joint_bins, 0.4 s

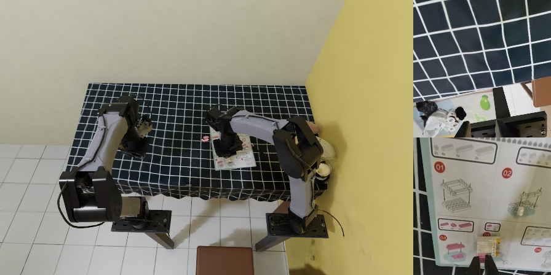R joints 43 113 82 -59 1 29, 260 -32 37, -1 -2 -100, 25 -97 1, 6. L joints 3 74 63 -78 1 18, 201 293 137, -1 0 -100, -25 -97 0, 25. Camera -174 30 879, 52 2 -85, 3 -100 -1

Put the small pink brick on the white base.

128 128 129 127 128 128 12 128 128 128 128 128 128 73
